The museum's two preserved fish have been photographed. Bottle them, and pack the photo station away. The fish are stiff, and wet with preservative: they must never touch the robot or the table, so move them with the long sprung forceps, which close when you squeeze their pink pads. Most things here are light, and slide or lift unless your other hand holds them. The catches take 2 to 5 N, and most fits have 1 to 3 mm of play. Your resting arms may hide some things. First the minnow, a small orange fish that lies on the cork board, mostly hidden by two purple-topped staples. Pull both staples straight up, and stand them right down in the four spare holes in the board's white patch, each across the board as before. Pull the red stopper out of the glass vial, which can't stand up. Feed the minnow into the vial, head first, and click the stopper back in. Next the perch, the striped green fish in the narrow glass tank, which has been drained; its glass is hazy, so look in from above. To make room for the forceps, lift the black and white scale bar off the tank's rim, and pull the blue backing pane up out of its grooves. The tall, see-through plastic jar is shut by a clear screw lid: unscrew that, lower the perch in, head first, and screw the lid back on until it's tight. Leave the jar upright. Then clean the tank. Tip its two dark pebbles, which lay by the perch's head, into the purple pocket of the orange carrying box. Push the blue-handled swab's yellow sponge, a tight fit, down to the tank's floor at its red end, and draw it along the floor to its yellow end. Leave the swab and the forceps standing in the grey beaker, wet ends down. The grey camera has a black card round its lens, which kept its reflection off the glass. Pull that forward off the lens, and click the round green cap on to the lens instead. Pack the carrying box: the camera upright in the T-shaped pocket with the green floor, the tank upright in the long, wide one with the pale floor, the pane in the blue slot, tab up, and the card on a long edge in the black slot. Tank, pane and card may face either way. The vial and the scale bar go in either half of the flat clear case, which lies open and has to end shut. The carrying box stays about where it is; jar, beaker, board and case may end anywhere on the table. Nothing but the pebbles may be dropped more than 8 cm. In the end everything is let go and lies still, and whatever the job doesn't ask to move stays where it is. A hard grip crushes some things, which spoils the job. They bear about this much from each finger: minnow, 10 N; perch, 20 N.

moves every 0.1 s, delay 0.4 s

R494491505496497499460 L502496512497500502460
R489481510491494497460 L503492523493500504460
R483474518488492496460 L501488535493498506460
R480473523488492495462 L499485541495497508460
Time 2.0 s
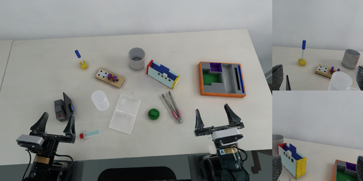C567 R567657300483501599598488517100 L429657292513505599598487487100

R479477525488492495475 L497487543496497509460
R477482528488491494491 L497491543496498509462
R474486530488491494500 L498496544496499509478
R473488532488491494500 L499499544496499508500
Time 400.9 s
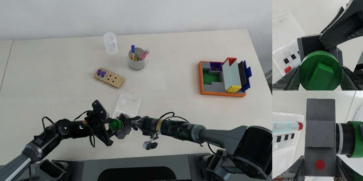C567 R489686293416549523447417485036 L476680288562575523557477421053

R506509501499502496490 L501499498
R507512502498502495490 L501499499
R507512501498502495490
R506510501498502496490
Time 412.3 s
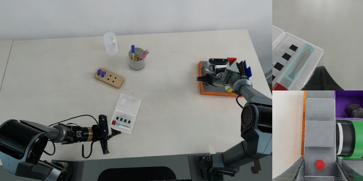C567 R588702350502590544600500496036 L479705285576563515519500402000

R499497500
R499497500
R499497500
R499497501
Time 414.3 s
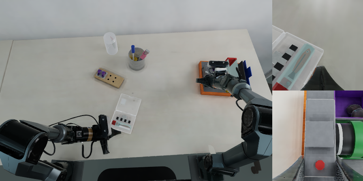C567 R588702350502587550600500495043 L479705285576563515519500402000

R499504497
R499504497
R499504497
R499503499
R500502499
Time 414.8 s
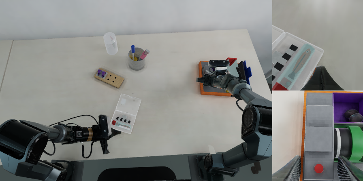C567 R588701351503586551600500495049 L479705285576563515519500402000

R500502499
hold
hold
hold
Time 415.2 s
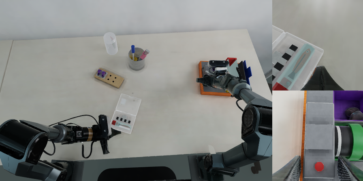C567 R588702350502587550600500495049 L479705285576563515519500402000

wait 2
R500491497
R499481495
R499466491
R500453490
R496457504506497493494
R492466517510493488494
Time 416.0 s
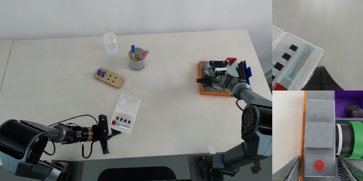C567 R588702349502587549600500495049 L479705285576563515519500402000

R483478528513489486500
R475483535515486487500
R480486529513489492500
R474491525511489496500
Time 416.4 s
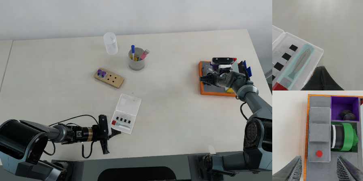C567 R587691348504587550600497497046 L479705285576563515519500402000

R468494523510487498500
R466496521509487499500
R462496519509485499500
R459496518510484499500
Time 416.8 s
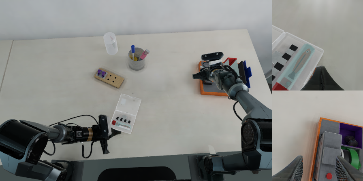C567 R581687355507579561598484509044 L479705285576563515519500402000

R460497516509484499500
R458498514509485500500
R457499511509485501500
R458499510508485501500
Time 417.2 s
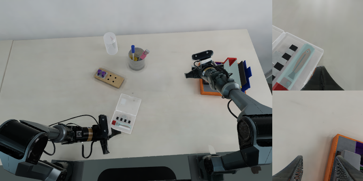C567 R570687361499574567596481522044 L479705285576563515519500402000

R456499507508485501500
R454500505508484502500
R454499504508485502500
R454500500507485503500
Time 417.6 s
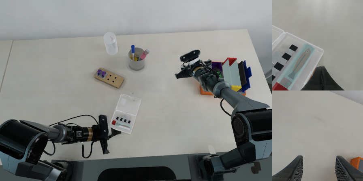C567 R557687365488568572591478536044 L479705285576563515519500402000

R453501496506484504500
R453502494505484504500
R453503490503484505500
R453504486502484506500
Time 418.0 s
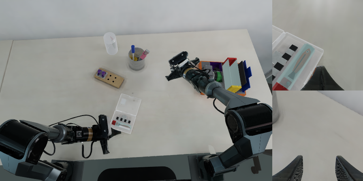C567 R543688366475563574584476549044 L479705285576563515519500402000

R454504485502484506500
R455505481501483506500
R456507478499483506500
R457507477498484506500
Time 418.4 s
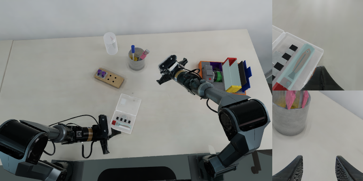C567 R529690363460559571575477562044 L479705285576563515519500402000

R459508474497484506500
R460508472497484506500
R462508471496484506500
R464510468495484506500
